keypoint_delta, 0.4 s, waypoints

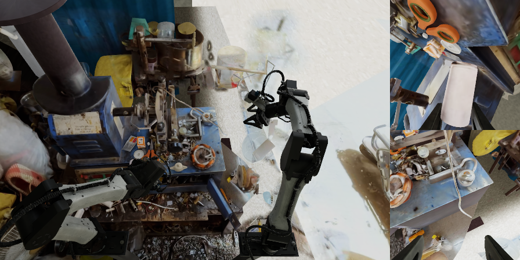R 237 770 610, -71 65 26, 35 1 94, 67. L -234 844 418, -36 54 76, -61 48 -63, 32. Camera 933, 1 82 57, 100 -2 0

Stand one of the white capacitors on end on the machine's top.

R500501500 L513501513517493514520519491
